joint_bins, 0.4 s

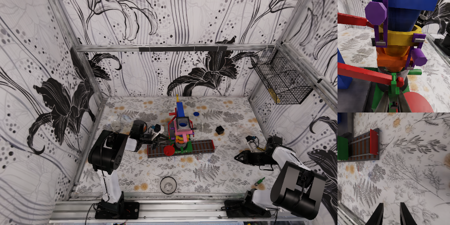R joints -28 78 38 -48 -39 -26, 226 -311 76, 34 53 -78, 6 -84 -55, 25. L joints -13 110 44 33 71 25, 323 65 111, 4 -98 -21, -99 -6 8, 12. Camera -129 58 897, 64 0 -77, -1 -100 -1

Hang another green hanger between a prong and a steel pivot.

112 126 133 114 156 162 86 128 128 128 128 128 128 0
